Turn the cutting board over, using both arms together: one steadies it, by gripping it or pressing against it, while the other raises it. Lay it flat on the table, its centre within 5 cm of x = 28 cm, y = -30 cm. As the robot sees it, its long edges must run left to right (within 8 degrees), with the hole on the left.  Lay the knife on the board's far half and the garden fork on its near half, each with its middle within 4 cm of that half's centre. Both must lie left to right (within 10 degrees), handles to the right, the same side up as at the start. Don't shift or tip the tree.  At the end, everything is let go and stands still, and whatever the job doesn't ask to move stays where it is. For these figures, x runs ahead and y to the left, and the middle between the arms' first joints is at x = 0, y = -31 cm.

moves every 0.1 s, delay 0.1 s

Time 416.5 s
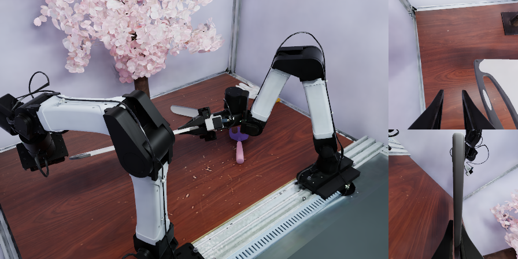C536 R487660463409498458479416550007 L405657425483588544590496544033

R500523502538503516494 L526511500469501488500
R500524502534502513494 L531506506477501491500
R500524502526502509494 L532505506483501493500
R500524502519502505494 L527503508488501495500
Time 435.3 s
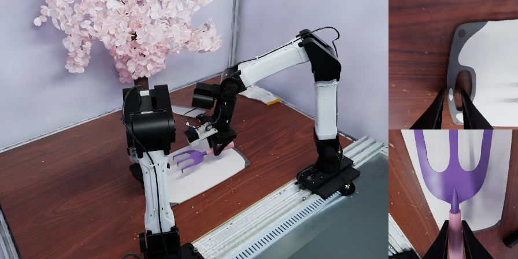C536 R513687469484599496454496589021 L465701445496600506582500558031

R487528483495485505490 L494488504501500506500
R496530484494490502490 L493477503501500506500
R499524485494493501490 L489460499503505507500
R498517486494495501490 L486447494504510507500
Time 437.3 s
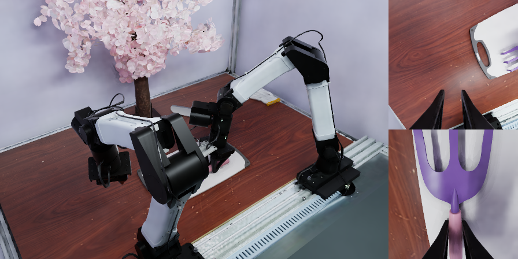C536 R512700463485598487440501580021 L445675424498595532598496518031

R500500504 L496500498499500503500
R500500505 L497500499
R500500504 L497500501
R500500504 L498500501
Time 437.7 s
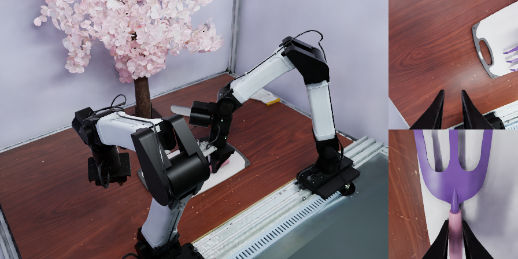C536 R512700463484598486439502580021 L444675423496595531598499517031

R500500504 L499500502
R500500504 L499500502
R500500504
R500500504
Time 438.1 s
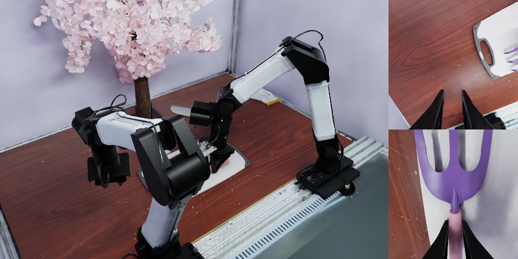C536 R512700463484598486440501580021 L444675423495595531598500517031

R501500504
R501500503
R501500502
hold
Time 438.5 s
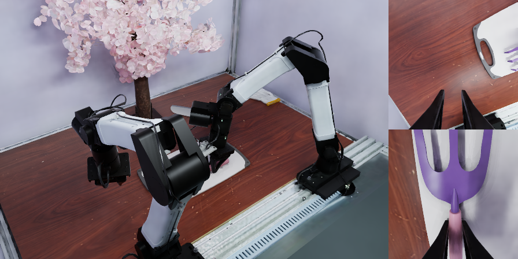C536 R512700464484598488440501580021 L444675423495595531598500517031

hold
hold
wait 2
R501499500500500499522
R501498500500500500522
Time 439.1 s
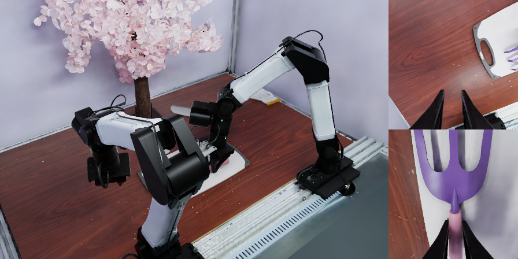C536 R512700464484598488440500580022 L444675423495595531598499517031

R501497500500500500520
R500497500
R501486500
R502474501
R498459514499506505508
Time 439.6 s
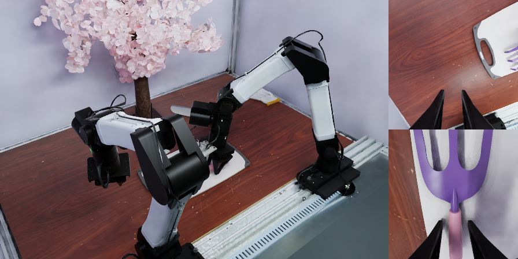C536 R512700464485598488440501580043 L444675423495595531598499517031

R492445527499511511508
R486450551499522520506
R483462566498529525500
R489478573497533525500
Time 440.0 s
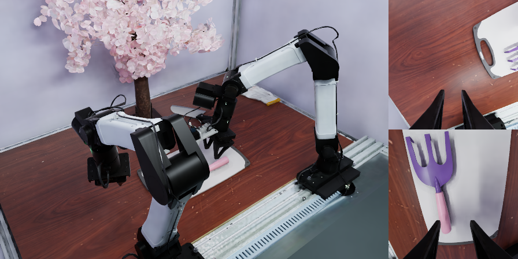C536 R511688475474596492453495588051 L444675423495595531598499517031

R492487574496533524500
R492488573496532524500
R489484574497531525500
R489483571499530525500
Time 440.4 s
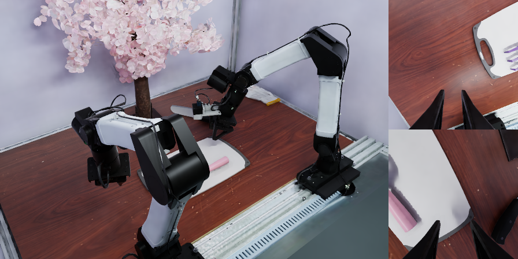C536 R514688501458591504491491599052 L444675423495595531598499517031

R490485569499528524500
R491491560499525521500
R492496555498522518500
R493499546498518515500
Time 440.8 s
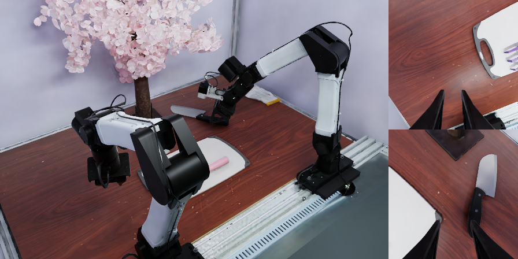C536 R515686523446582520524492597052 L444675423495595531598499517031

R493499540498516514500
R494498532499512511500
R494498526499509509500
R492494518500505507500
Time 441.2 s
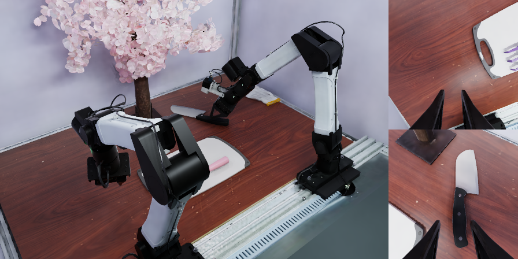C536 R517690534445579527542498591052 L444675423495595531598499517031

R490491512501502507500
R489488509502500507500
R488487509503499506500
R489488508502499506500
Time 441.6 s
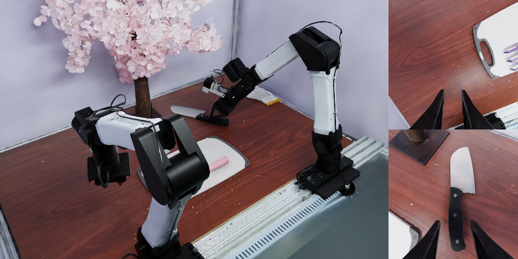C536 R517691536445579528545500589052 L444675423495595531598499517031

R490488507502499506500
R491490506502499505500
R494494504501499503500
R496496502
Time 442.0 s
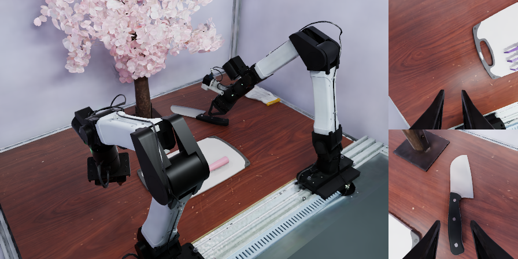C536 R515688537442576529545500589052 L444675423495595531598499517031

R499499501
hold
R502502499
R501502499
